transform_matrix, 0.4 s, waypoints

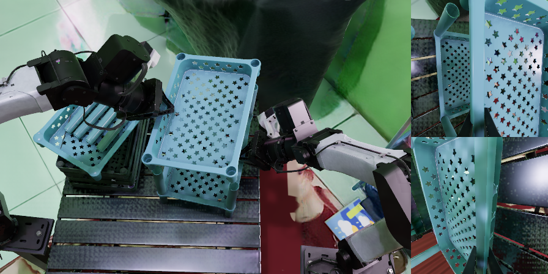R 224 -139 66, 8 71 -70, -8 -70 -71, 11. L 226 30 255, 28 -57 -77, -10 -82 57, 12. Camera -220 -93 988, 47 5 -88, 11 -99 0
right matrix: 0.994 -0.077 0.082 0.224 -0.113 -0.697 0.708 -0.139 0.003 -0.712 -0.702 0.066; gripper: 0.011
left matrix: 0.954 -0.105 0.282 0.226 0.080 -0.815 -0.574 0.030 0.290 0.570 -0.769 0.255; gripper: 0.012

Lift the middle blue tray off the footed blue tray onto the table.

right matrix: 0.990 -0.138 0.040 0.210 -0.131 -0.753 0.645 -0.153 -0.059 -0.643 -0.763 0.044; gripper: 0.000
left matrix: 0.955 -0.115 0.273 0.067 0.052 -0.841 -0.538 0.095 0.291 0.528 -0.797 0.252; gripper: 0.000
